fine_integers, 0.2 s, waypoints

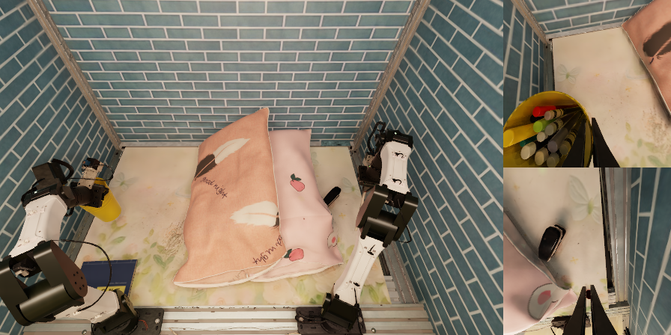R 388 -482 142, 1 -1 -100, -21 -98 1, 9. L 360 432 181, 67 -11 -74, -19 -98 -3, 8. Camera -118 -61 883, 64 -1 -77, -1 -100 0
38835,-48206,14196,31156,-3325,151,875,36049,43198,18074,28786,-3028,11193,799

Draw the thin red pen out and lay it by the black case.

38464,-47849,14178,31303,-3260,-168,380,36131,43720,17957,29139,-2887,11382,0
